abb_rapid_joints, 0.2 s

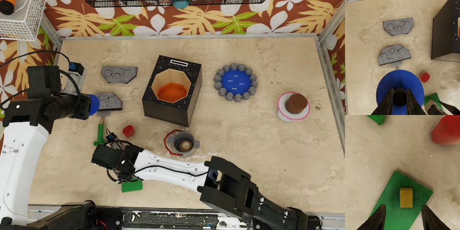R joints 73 137 115 -50 11 32, 187 195 31, 25 21 -95, 63 -78 -1, 52. L joints 4 74 70 -53 6 13, 330 306 215, 53 -7 -84, -18 -98 -3, 20. Camera 3 0 866, 40 6 -91, 3 -100 -5
T_ROB_R: MoveAbsJ [72.5,137.0,114.7,-50.4,10.5,32.4], vmax, fine, tool0;
T_ROB_R: g_MoveTo 51.7;
T_ROB_L: MoveAbsJ [3.5,74.1,69.6,-52.7,6.0,12.6], vmax, fine, tool0;
T_ROB_L: g_MoveTo 20.1;

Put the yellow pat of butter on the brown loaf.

T_ROB_R: MoveAbsJ [71.8,139.8,118.1,-50.4,11.5,32.4], vmax, fine, tool0;
T_ROB_L: g_MoveTo 0.0;
